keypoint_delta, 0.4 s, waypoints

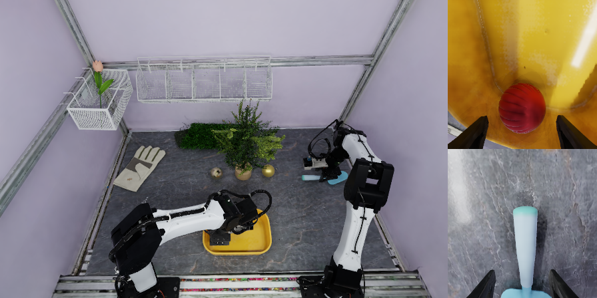R 415 842 548, -21 98 -2, 0 2 100, 58. L -36 818 303, -19 95 24, 3 25 -97, 72. Camera 879, -1 77 64, 100 1 0

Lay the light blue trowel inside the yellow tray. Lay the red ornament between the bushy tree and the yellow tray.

R498519503505503510503500501 L496523506498500494498498503
